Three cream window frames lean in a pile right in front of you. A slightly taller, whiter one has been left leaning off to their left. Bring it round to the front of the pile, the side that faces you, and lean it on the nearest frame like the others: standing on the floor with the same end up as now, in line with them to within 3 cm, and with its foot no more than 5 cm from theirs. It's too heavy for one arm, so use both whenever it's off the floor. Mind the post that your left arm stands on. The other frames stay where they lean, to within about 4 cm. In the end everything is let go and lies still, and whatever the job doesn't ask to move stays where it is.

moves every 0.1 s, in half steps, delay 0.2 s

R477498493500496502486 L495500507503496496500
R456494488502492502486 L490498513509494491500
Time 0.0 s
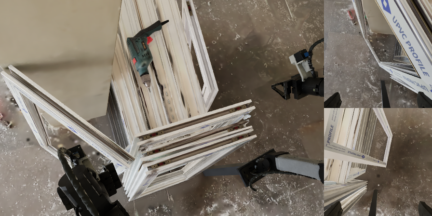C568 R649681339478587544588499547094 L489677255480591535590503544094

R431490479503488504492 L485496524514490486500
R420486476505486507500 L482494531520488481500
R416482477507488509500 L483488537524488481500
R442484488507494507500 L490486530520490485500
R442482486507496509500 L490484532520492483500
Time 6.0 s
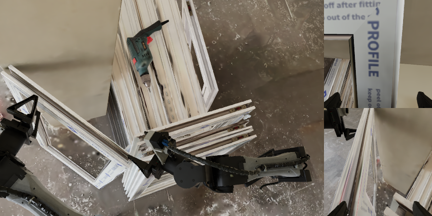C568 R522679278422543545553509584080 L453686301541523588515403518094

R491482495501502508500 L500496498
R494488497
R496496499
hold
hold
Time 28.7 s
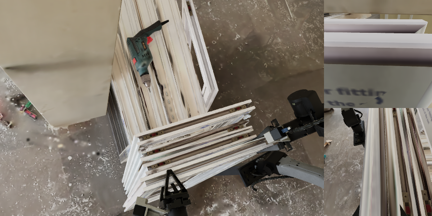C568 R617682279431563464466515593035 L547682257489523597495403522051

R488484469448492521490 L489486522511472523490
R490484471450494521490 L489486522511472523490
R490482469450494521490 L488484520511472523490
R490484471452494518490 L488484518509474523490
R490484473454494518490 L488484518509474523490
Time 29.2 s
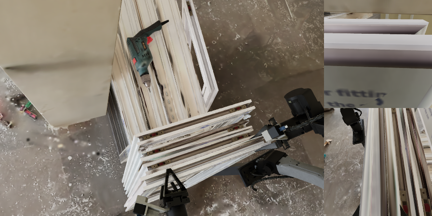C568 R618685280431563464465515592036 L548685258489523597495403522051

R490482471454496518490 L486482518509474523490
R490482469454496518490 L486482518509474523490
R490480469454496518490 L486480516509474523490
R490480469454496518490 L486480516509474523490
R490480467454496518490 L486480516509474523490
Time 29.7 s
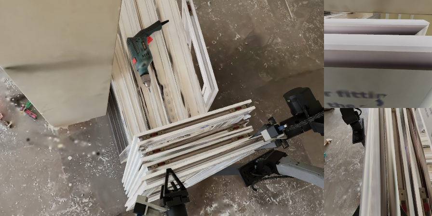C568 R618685281432563463465515592036 L548686258489523597494403522051

R490480469454496518490 L486480516509474523490
R490480469454496518490 L486480516509474523490
R490480469454496518490 L486480516509474523490
R490480467454496518490 L486480516509474523490
R490480469454496518490 L486480516509474523490
R490480469454496518490 L486478516509474523490
R490480469454496518490 L486480516509474523490
R490480467454496518490 L486478516509474523490
R491480465452498520490 L491484521509474523490
R493480463450500521490 L493490525507474523490
R497482462450500521490 L498498531507476523490
R499482460452500520490 L501502534507478523490
R497478462453502522490 L502502534507478521490
R497476462455502524490 L502498532509478519490
R493474463453500526490 L498494531509478521490
R489472465453500528490 L494492527511478521490
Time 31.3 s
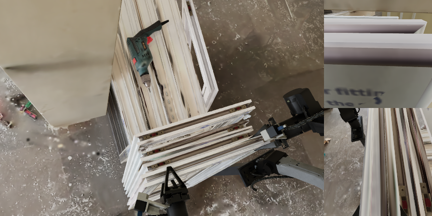C568 R620688281432564465467516593036 L549690260489524596494403524051

R485472466453498528490 L493494525511476521490
R483474466454496530490 L489496524511474521490
R481474466454494530490 L485498522511472521490
R479474464454494532490 L485498520511472523490
R477476465454492532490 L483500520511470523490
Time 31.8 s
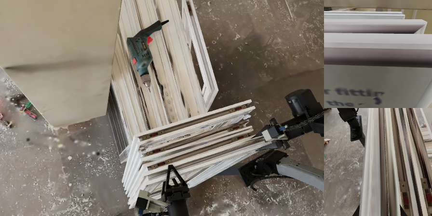C568 R621688281431564466468516593036 L550690260491524597494403524051

R477476465454492532490 L481502521509470523490
R477478463454492532490 L478504519509470523490
R477480463454490532490 L478506519509468523490
R477484465456490530490 L480508517509470521490
R477490467457490528490 L478510517509470521490
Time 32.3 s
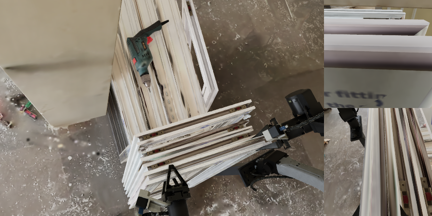C568 R621688281431563466468516593036 L551690260493523597493403523051

R480498472465490523490 L480514515506474517490
R481506478472490518490 L483518512506478515490
R484514486478492515490 L485520510504480512490
R485518490481492511490 L485524510502480512490
R487524496485494508490 L487526510499482510490
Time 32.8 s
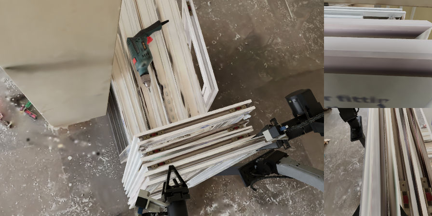C568 R621688281431563465467515593036 L551690260495521598492403521051

R488526498487494508490 L487526510499480510490
R490530503489494506490 L489530510497482510490
R491534507492494503490 L491534509497482510490
R492540513496496501490 L491536509495484509490
R492540515496496501490 L491538509495484509490
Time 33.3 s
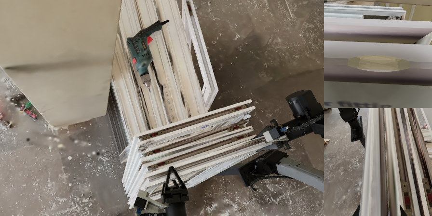C568 R621688280431563466467515593036 L551690259497521598491402520052

R492540515 L491538511495482509490
R492540517 L492538513493482511490
R492540517 L492538513493480511490
R492540517 L492538513493480511490
R492540517 L492538513493480511490
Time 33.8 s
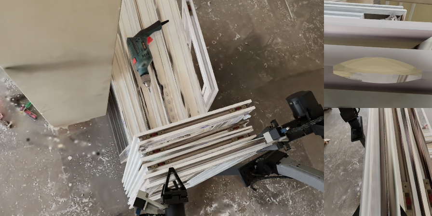C568 R621688280431563466467514593036 L551690259499520598490403520052

R492540517496496501490 L492538513493480511490
R492540517496496501490 L492538513493480511490
R492540517496496501490 L492538513493480511490
R492540517496496501540 L492538513493480511540
R492540517496496501540 L492538513493480511540
R493540511490496499540 L488540514492478517536
R509548459460490487522 L476556519487472540505
R520548439449490483516 L477568521483470551500
R524534434451494482507 L474562518484472550500
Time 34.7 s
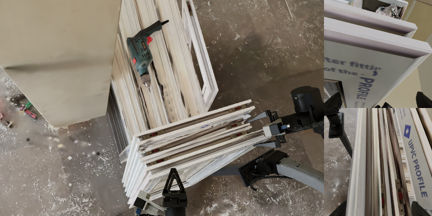C568 R617689291425563481468491594086 L554686258507515599472405517093

R524518434456496486500 L467550512488472548500
R524504436462498489500 L465532509493474541500
R525504444466498488500 L464516505497478535500
R524496450470500488500 L480498499502482528500
R521488457474500487500 L493486495505484522500
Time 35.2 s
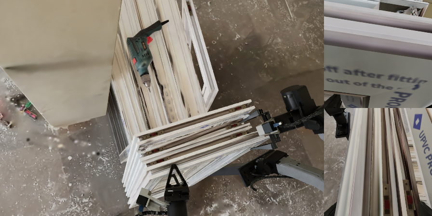C568 R617693289427563472466502594092 L554694260500523597484404522093

R515472464480500488500 L521478489510490517500
R510454468485500490500 L534468485514494514500
R504446471487500490500 L548462480515498510500
R505452473484502488500 L547462478515500506500
R509470475482502486500 L526464484514496502500
